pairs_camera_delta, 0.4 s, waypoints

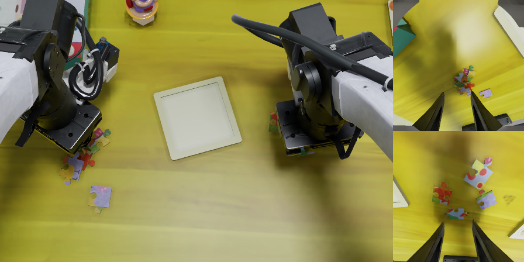R 158 14 853, 3 32 95, 98 -18 4, 46. L -176 0 849, 4 31 95, 82 53 -21, 45. Camera 853, -2 -31 -95

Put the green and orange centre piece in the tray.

R: position x=+0 y=+0 z=+0 rotation rx=-0.1 ry=+0.0 rz=+0.0 grip=-1 | L: position x=+1 y=+5 z=+9 rotation rx=-1.3 ry=+1.9 rz=+0.2 grip=+1
